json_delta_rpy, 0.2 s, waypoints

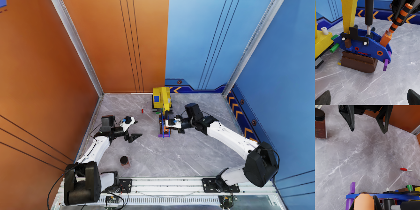R 271 -5 208, 14 84 -52, 93 7 36, 17. L 278 175 177, 36 -89 -29, -93 -38 0, 95. Camera -128 55 874, 65 0 -76, 0 -100 0

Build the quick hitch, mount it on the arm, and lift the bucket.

{"right": {"position": {"x": 3.5, "y": -0.7, "z": 0.7}, "rotation": {"roll": 0.3, "pitch": 0.1, "yaw": -1.2}, "grip": 0.09}, "left": {"position": {"x": -0.1, "y": 0.3, "z": -0.3}, "rotation": {"roll": 0.4, "pitch": -0.4, "yaw": -0.3}}}
